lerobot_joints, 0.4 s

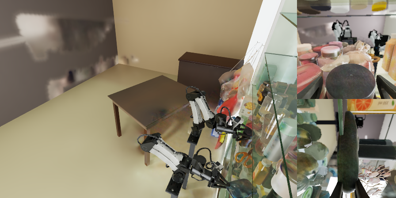R joints 0 26 0 22 3 -90, 271 -238 277, 100 -5 -7, 7 0 100, 17. L joints -28 64 19 53 -28 4, 338 138 371, 99 0 13, 0 -100 0, 87. Camera 129 -884 1160, -39 74 -54, 89 46 0
{"right_j1.pos": 0.3, "right_j2.pos": 26.4, "right_j3.pos": 0.1, "right_j4.pos": 22.3, "right_j5.pos": 3.4, "right_j6.pos": -89.7, "right_grip.pos": 18, "left_j1.pos": -28.2, "left_j2.pos": 64.4, "left_j3.pos": 19.3, "left_j4.pos": 53.2, "left_j5.pos": -28.2, "left_j6.pos": 4.1, "left_grip.pos": 93}

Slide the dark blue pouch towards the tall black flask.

{"right_j1.pos": 0.1, "right_j2.pos": 37.2, "right_j3.pos": 2.2, "right_j4.pos": 30.5, "right_j5.pos": 3.1, "right_j6.pos": -89.7, "right_grip.pos": 10, "left_j1.pos": -28.2, "left_j2.pos": 64.4, "left_j3.pos": 19.3, "left_j4.pos": 53.2, "left_j5.pos": -28.2, "left_j6.pos": 4.1, "left_grip.pos": 93}
